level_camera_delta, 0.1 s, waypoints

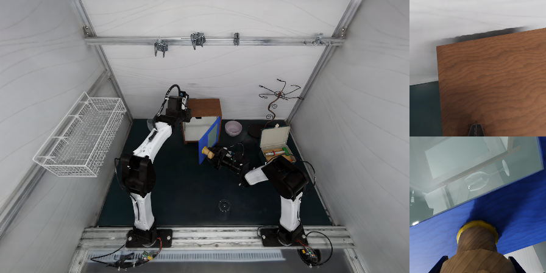R 30 746 506, -84 4 54, -18 91 -36, 54. L -101 617 690, 19 51 84, 98 0 -22, 0. Camera 883, 1 77 64, 100 -1 0

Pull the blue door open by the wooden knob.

R540500460509457500460 L510460480502517499540
